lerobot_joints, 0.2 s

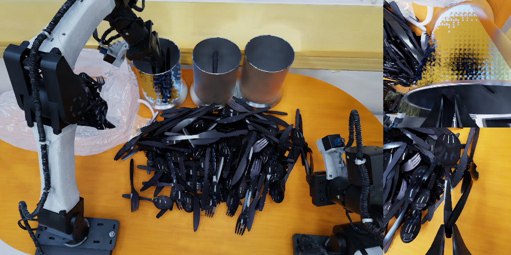R joints 14 25 19 -51 -6 5, 156 -253 75, 51 23 -83, 22 -97 -14, 11. L joints -12 127 127 -84 24 -111, 421 146 168, -1 -41 -91, 99 11 -6, 17. Camera -67 0 729, 46 7 -88, 8 -100 -3
{"right_j1.pos": 14.0, "right_j2.pos": 25.4, "right_j3.pos": 19.5, "right_j4.pos": -50.5, "right_j5.pos": -5.9, "right_j6.pos": 5.1, "right_grip.pos": 11, "left_j1.pos": -12.5, "left_j2.pos": 127.4, "left_j3.pos": 126.6, "left_j4.pos": -84.1, "left_j5.pos": 23.8, "left_j6.pos": -110.6, "left_grip.pos": 18}

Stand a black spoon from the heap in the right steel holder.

{"right_j1.pos": 13.5, "right_j2.pos": 25.6, "right_j3.pos": 21.2, "right_j4.pos": -51.3, "right_j5.pos": -6.9, "right_j6.pos": 4.5, "right_grip.pos": 7, "left_j1.pos": -11.8, "left_j2.pos": 129.9, "left_j3.pos": 126.1, "left_j4.pos": -83.3, "left_j5.pos": 27.8, "left_j6.pos": -111.4, "left_grip.pos": 13}
